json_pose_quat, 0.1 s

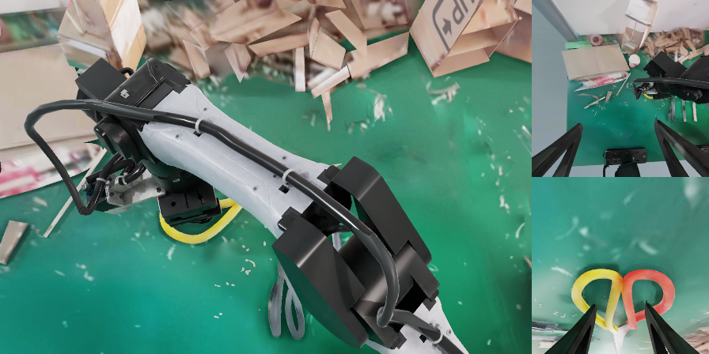R 342 79 20, 2 -11 -99, 99 16 0, 60. L 270 267 313, 49 -2 -87, -1 -100 1, 92. Camera 53 14 803, 36 -3 -93, -7 -100 0
{"right": {"position": [0.342, 0.079, 0.020], "rotation": [0.045, 0.645, 0.762, -0.037], "gripper": 0.060}, "left": {"position": [0.270, 0.267, 0.313], "rotation": [0.008, 0.967, -0.001, 0.254], "gripper": 0.092}}

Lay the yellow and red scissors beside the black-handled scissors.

{"right": {"position": [0.342, 0.075, 0.019], "rotation": [0.043, 0.648, 0.760, -0.039], "gripper": 0.059}, "left": {"rotation": [0.008, 0.967, -0.002, 0.255]}}
